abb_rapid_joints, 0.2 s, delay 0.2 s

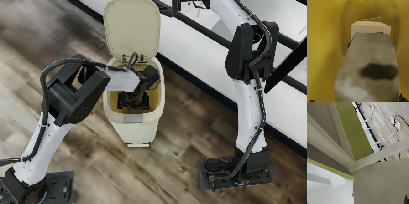R joints 6 141 129 -20 -77 83, 551 -83 616, 8 99 -11, -40 -7 -91, 91. L joints -47 141 90 -38 -7 -42, 312 10 268, 12 7 -99, -7 -99 -8, 79. Camera -75 1 1088, 44 -9 -89, -10 -99 5
T_ROB_R: MoveAbsJ [6.2,141.0,129.1,-19.7,-77.1,82.5], vmax, fine, tool0;
T_ROB_R: g_MoveTo 91.3;
T_ROB_L: MoveAbsJ [-46.9,141.2,90.1,-37.7,-7.1,-42.3], vmax, fine, tool0;
T_ROB_L: g_MoveTo 78.7;

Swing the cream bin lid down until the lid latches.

T_ROB_R: MoveAbsJ [6.2,141.0,129.1,-19.6,-77.1,82.5], vmax, fine, tool0;
T_ROB_R: g_MoveTo 91.6;
T_ROB_L: MoveAbsJ [-47.4,131.6,92.8,-47.0,-7.6,-42.6], vmax, fine, tool0;
T_ROB_L: g_MoveTo 78.6;
